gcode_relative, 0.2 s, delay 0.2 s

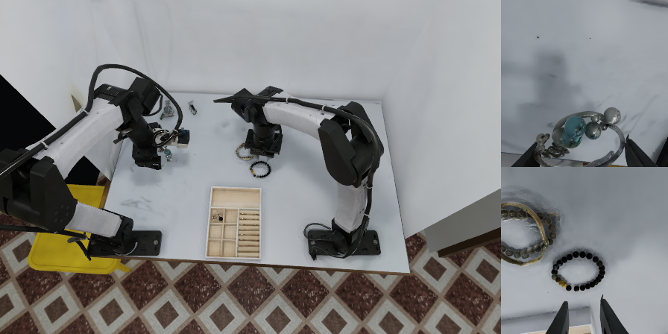R 252 -85 73, -2 -3 -100, -20 -98 4, 24. L 221 218 133, 0 -10 -99, -99 -12 1, 68. Camera -196 -45 872, 46 0 -89, 0 -100 0

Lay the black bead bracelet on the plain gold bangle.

T1 G91 G1 X-2.1 Y-2.0 Z-3.0 A0.2 B-0.2 C-0.8 S23.2
T2 G91 G1 X0.0 Y0.0 Z0.0 A0.0 B0.0 C0.0 S62.6
